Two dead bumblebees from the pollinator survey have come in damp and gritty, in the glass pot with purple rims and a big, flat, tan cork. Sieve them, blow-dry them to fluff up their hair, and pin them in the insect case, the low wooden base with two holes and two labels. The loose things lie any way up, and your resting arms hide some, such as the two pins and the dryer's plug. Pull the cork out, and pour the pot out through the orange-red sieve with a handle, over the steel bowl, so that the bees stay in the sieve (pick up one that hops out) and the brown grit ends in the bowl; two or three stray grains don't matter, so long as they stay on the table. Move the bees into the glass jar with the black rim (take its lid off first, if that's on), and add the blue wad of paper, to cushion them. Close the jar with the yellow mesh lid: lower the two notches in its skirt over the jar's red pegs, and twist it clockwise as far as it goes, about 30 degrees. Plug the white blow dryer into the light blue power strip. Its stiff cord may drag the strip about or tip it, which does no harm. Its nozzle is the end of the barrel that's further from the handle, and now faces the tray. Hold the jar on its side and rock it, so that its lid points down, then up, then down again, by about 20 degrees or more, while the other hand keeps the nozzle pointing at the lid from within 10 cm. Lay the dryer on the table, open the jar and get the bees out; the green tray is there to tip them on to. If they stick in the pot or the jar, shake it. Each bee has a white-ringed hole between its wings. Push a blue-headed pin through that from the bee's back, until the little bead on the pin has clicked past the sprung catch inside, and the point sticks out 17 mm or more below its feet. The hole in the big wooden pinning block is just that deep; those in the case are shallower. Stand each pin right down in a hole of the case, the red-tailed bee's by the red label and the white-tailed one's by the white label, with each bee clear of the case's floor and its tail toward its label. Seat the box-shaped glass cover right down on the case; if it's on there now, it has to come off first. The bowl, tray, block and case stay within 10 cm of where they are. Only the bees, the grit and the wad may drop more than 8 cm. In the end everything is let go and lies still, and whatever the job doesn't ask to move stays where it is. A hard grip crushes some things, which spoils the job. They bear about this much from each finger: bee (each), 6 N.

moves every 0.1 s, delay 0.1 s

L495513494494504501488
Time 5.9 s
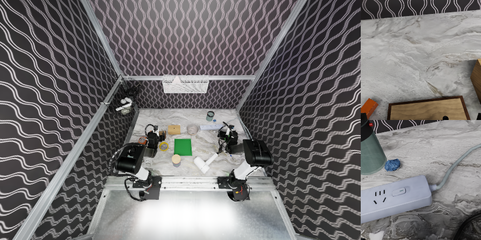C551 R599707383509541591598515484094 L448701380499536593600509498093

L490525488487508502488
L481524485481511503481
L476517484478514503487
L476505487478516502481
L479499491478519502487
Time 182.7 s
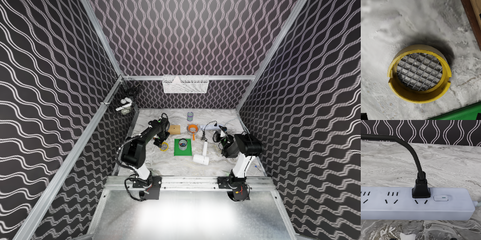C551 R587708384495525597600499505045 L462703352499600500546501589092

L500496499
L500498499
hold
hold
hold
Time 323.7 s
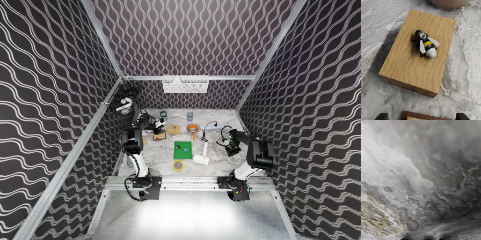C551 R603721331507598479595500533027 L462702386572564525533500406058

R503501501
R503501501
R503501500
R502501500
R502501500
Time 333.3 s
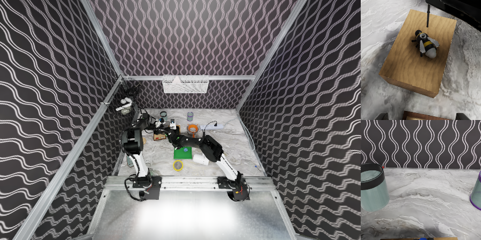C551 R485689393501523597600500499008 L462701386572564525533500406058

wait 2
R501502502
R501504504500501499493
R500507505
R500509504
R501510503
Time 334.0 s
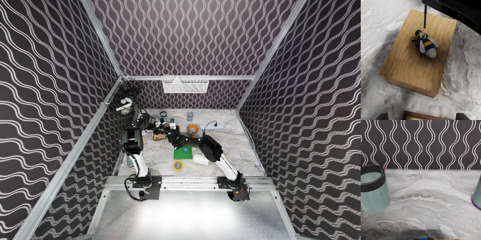C551 R484689393501522597600501499008 L462701386572564525533500406058

R501509502
R501507502
R501507502
R502507502
R502508501
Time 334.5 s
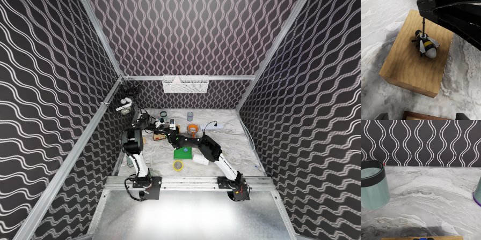C551 R484692394501523597600500499008 L462701386572564525533500406058

R502507501
R502506501
R503506501
R503505501
R503505501
R503505501
R502506500
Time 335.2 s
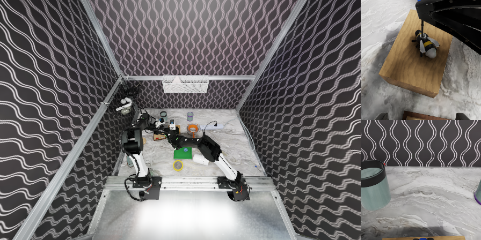C551 R483692394501522598600501499008 L462701386572564525533500406058

R502506500
R502505500
R502504500
R502502500
R502501500
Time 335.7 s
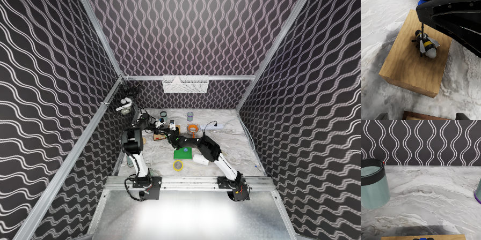C551 R483693394501522598600501498008 L462701386572564525533500406058

R502501500
R502501500
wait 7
R501499500
R500497500
R500494500
R500491500
R501486500
R502482499
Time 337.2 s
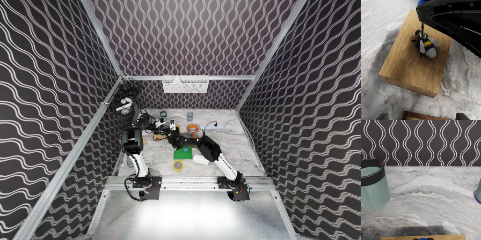C551 R483693394501522598600501498008 L462701386572564525533500406058

R502483499
R501484499
R500484500
R499484500
R499484500502500503493
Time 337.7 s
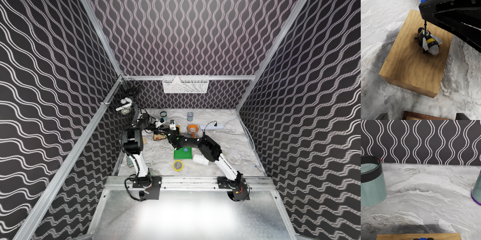C551 R484693393502523597600498498008 L462701386572564525533500406058

R499484500502500503493
R499484500502500503493
R498485500502500503493
R498485500502500504493
R497487500502500504493
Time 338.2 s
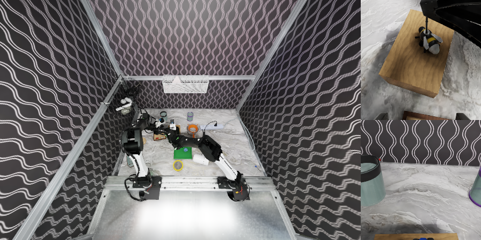C551 R485692393503524597600497498008 L462701386572564525533500406058

R497490500502500504493
R497494500502500503493
R497496501
R497496501
R497497500
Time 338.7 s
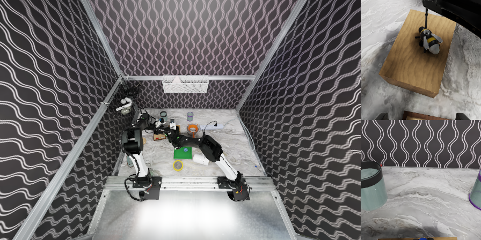C551 R485690393502523597600499498008 L462701386572564525533500406058

R498498500
hold
hold
hold
hold
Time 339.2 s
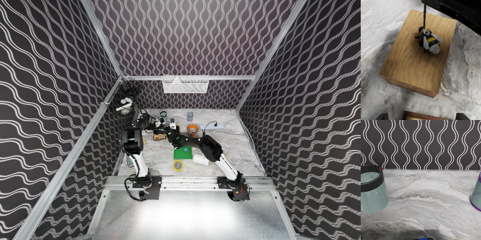C551 R484689394502522598600500498008 L462701386572564525533500406058

R500502500
R500502500
R501503500
R503505500
R504507500
R506509499
R507512499
R507514499
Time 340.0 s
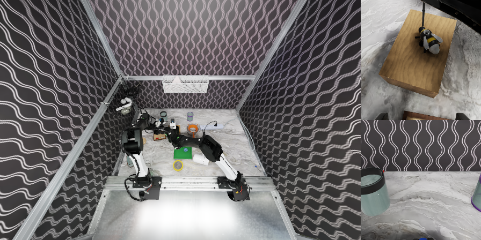C551 R484689394502521598600502498008 L462701386572564525533500406058

R505512499
R505512500
R505514500
R505516500498499498493
R505515500498499497493
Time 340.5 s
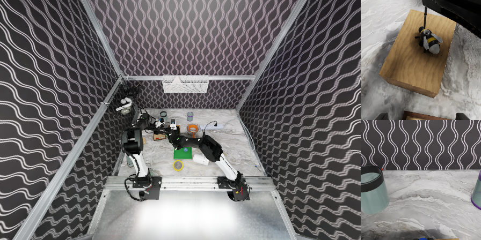C551 R485690393501520598600502498008 L462701386572564525533500406058

R505515500498499497493
R504514500498499497493
R503514500498499497493
R503514500497499497493
R503513500497499497493
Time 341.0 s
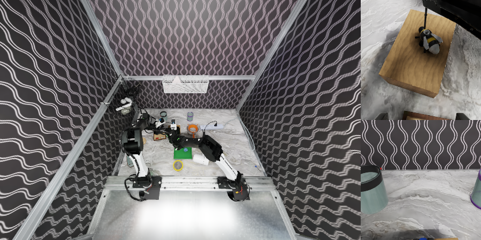C551 R486691393502520598600502498008 L462701386572564525533500406058

R501510500498499498493
R500508499
R499506499
R499505499
R499504499
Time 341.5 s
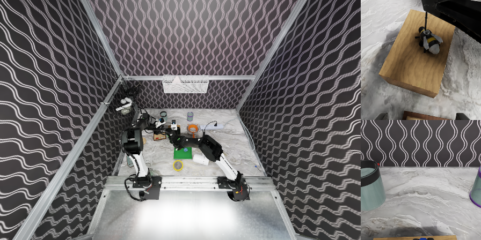C551 R486693394501522598600501498008 L462701386572564525533500406058

R500504499
R500504499
R500503499
R499503499
R499502499
R500502500
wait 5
R500503500
R499505500
R498505499
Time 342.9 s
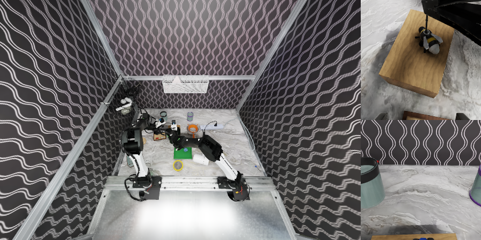C551 R486694394501522597600500499008 L462701386572564525533500406058

R496505499
R495502500
R494498502
R494496502
R494492502
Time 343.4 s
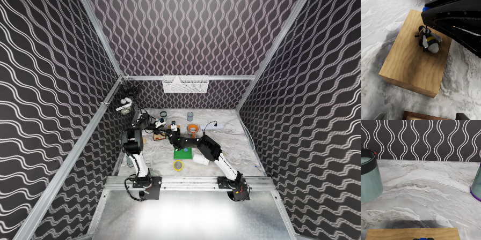C551 R486697394502523597600498499008 L462701386572564525533500406058

R496491501
R496491501
R496491500
R496491500
R497492500
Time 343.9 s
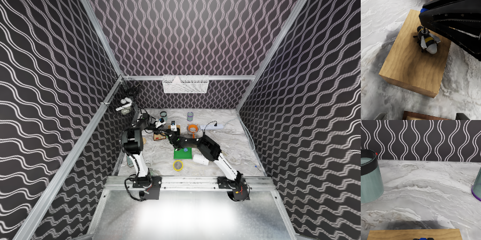C551 R486697394502523597600499498008 L462701386572564525533500406058

R498495500
R499497499
R499498499
R500498499
hold
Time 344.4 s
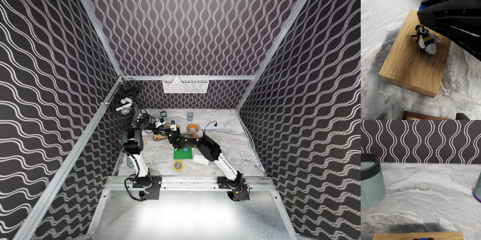C551 R485696394501522597600500499008 L462701386572564525533500406058

hold
R501501500
R501503500
R501505500
R501508500
R500509500
R500510501
R500510501
R499508501
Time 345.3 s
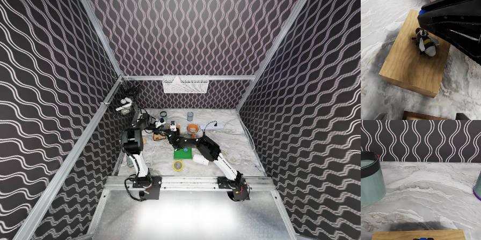C551 R485697394502522597600500498008 L462701386572564525533500406058

R499508501
R499510501
R500513501
R500516500
R501519500498499497493
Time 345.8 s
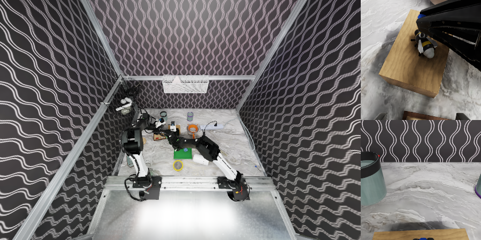C551 R484698394502521598600502497008 L462701386572564525533500406058

R501523500497498496493
R501525501496498495493
R500527501495498494493
R500526501497497493493
R499524500498497491493
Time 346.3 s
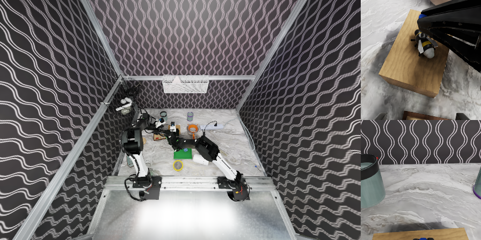C551 R484698394505519598600502495008 L462701386572564525533500406058

R499526498500497489493
R499529497501497489493
R502527500498497492493
R504526502495496496493
R505520503492496499493
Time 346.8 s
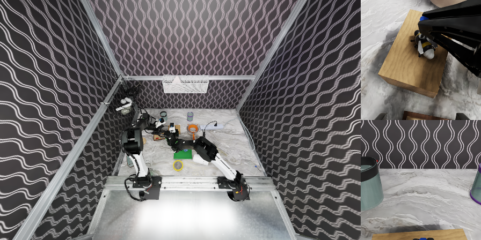C551 R484698394507514599600499494008 L462701386572564525533500406058

R504514503491495502493
R503514502491495500493
R503512502492495499493
R502505501495496499493
R503501501497497500493
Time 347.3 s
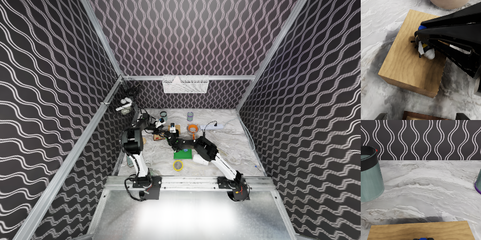C551 R484702394504519598600501496008 L462701386572564525533500406058

R503501501497497499493
R503501501497497499493
R503501501497497499493
R503501500498498499493
R502501500
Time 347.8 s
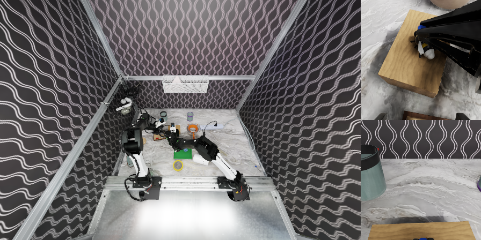C551 R484702394501521598600501498008 L462701386572564525533500406058

R502501500
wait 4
R502501500
hold
hold
R501499500
R501497500
R501495500
R501493500501501500493
R501491500
